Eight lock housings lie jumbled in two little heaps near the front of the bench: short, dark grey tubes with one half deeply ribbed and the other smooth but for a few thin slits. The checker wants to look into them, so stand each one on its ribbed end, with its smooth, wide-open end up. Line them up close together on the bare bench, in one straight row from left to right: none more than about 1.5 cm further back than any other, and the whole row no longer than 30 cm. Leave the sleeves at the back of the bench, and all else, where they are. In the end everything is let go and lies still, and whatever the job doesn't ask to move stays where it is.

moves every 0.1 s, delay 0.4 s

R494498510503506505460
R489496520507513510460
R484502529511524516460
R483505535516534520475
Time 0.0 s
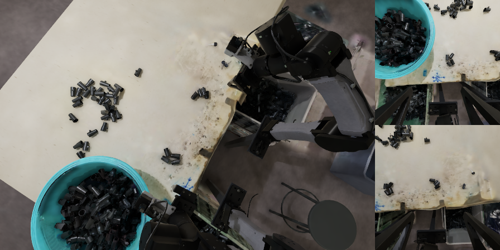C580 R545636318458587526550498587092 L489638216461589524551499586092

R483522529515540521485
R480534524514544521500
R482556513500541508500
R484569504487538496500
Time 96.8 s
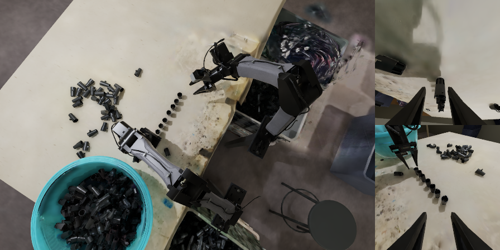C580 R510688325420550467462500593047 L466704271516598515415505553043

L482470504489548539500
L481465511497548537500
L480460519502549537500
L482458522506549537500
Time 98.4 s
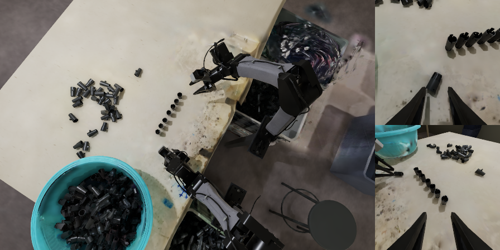C580 R510688325420550467462500593047 L483706251452570553571495571043

L488486501506510511500
L487481506505506511500
L487479508505504511500
L488477510506503511500
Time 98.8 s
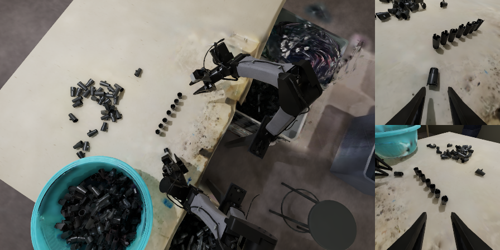C580 R510688325420550467462500593047 L485706247468561573589492545043

L488478509506503510500
L488478509506503510500
L488478509506503510500
L488478508506502509500
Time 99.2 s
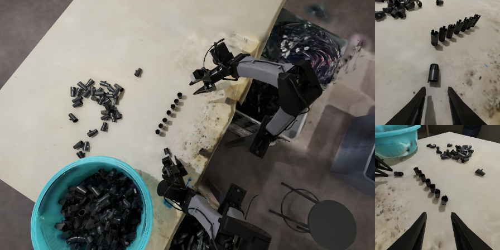C580 R510688325420550467462500593047 L484708246471561574591493542043

L489481507505501508500
L491485505503501506500
L494490503502500505500
L497493501501500503500
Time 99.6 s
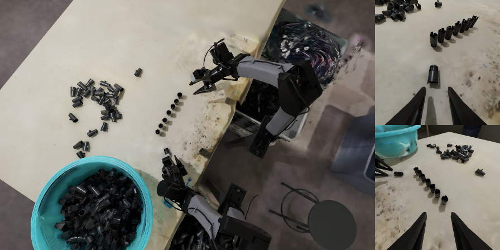C580 R510688325420550467462500593047 L484707247471559575592494540043

L499496500
L500498499
hold
hold
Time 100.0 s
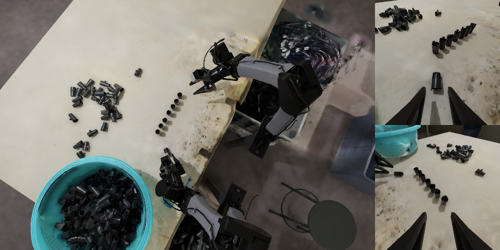C580 R510688325420550467462500593047 L482703248469555577592498539043

hold
hold
L502501499
L501501499
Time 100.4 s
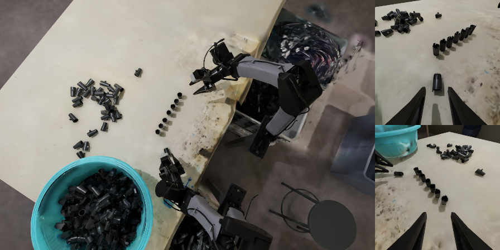C580 R510688325420550467462500593047 L481702248468554578592499539043

L502502499
L502503499
L502503499
L496503505501499501500
L491503511502499503500
L489511516502500503500
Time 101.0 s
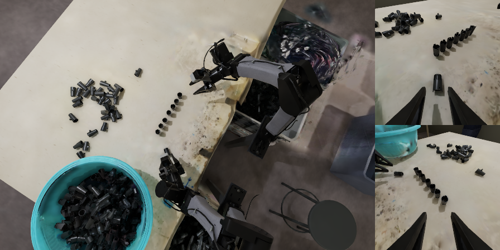C580 R510688325420550467462500593047 L481702249467554578592500539043

L488521519
L492525516500500500500
L494523513500500500500
L496518507500499499500
L498517505499499498500
L499512505
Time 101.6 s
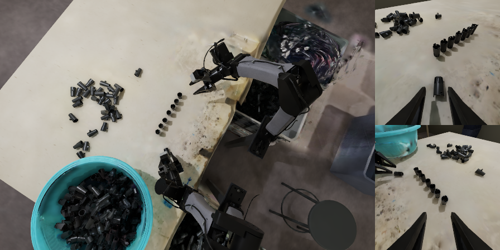C580 R510688325420550467462500593047 L479706251468553579593501537043

L499509505
L498507505
L499507505
L499508505
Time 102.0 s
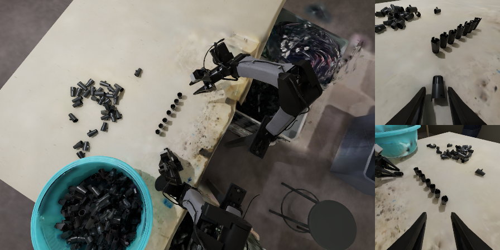C580 R510688325420550467462500593047 L479711252469554579593500537043

L499508505
L499506504
L498503502
L497500501
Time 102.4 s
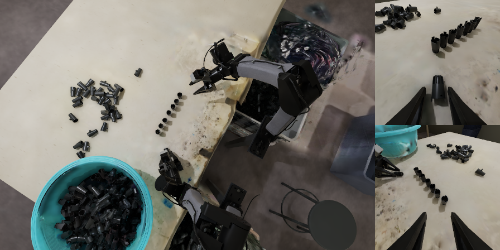C580 R510688325420550467462500593047 L479711252469553579593500537043

hold
hold
hold
hold
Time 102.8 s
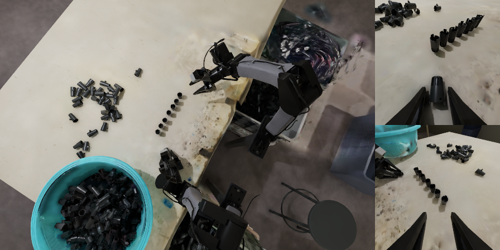C580 R510688325420550467462500593047 L479713253469554578593499537043

L501501500500500499468
L501501500500500499468
L501501500500500500483
L501500500500500500490
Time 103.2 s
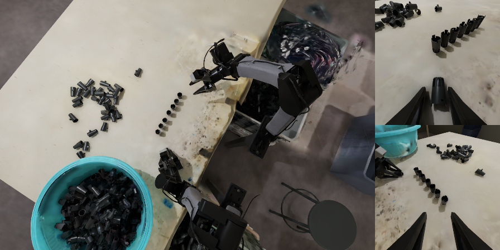C580 R510688325420550467462500593047 L479712253468554578593499538043

L502500500500500499490
L502501499499500499490
L499497495497496497490
L496492491495492496490
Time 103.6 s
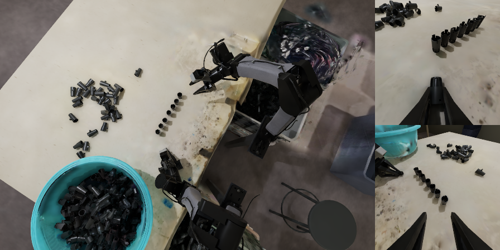C580 R510688325420550467462500593047 L479713253469554578592499538022

L496493484488479493490
L497495478482466490490
L507496477476456486490
L515502471472449482490
L518501472472446479490
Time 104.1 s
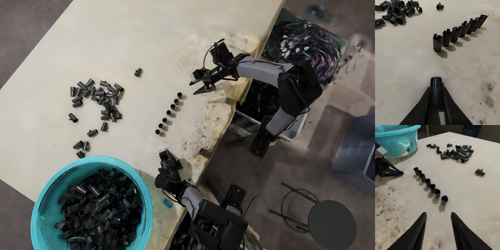C580 R510688325420550467462500593047 L478712253466557575591498542022

L518496472474446478490
L518494473477446475490
L521495474480447472490
L524501476481446467490
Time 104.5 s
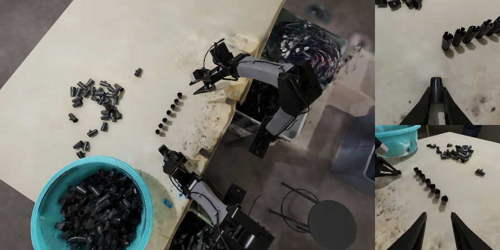C580 R510688325420550467462500593047 L481709254453573550572499569022

L529505476483445462490
L528501481487443459490
L528497487492441458490
L523495493500441457490
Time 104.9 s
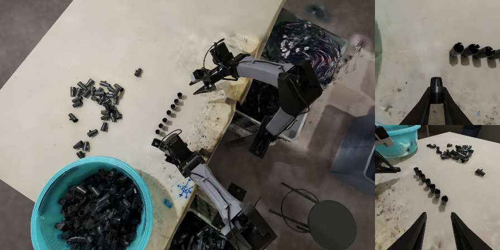C580 R510688325420550467462500593047 L483702259455587520534496594022

L517495495505440457490
L509494498511440458490
L503492505517441460490
L498491507522443465490
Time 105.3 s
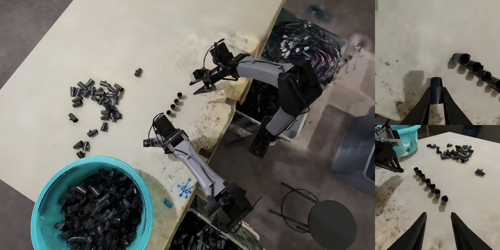C580 R510688325420550467462500593047 L483700267481598504483492598022

L493489508525445469490
L489493505521453475490
L488493500518461481490
L479491498510477489490
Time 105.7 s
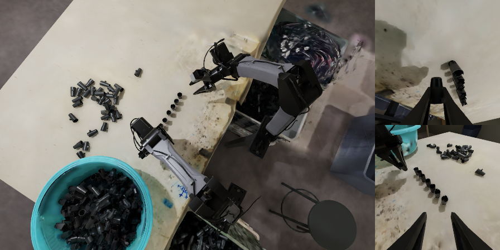C580 R510688325420550467462500593047 L478697271507598521430490570022

L470493496503490494490
L469503498502496499490
L476522496501498498490
L499537487497499494490
